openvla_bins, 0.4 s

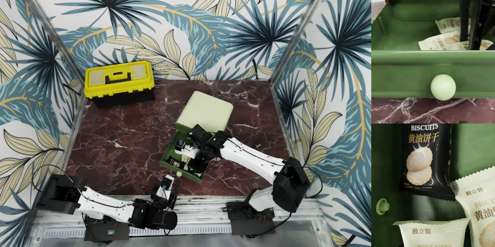R 29 185 869, -38 55 74, 40 -62 67, 36. L -56 248 846, 39 -55 74, 91 37 -20, 44. Camera 962, 1 -51 -86

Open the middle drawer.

128 128 128 128 128 127 96 128 128 128 128 128 128 124
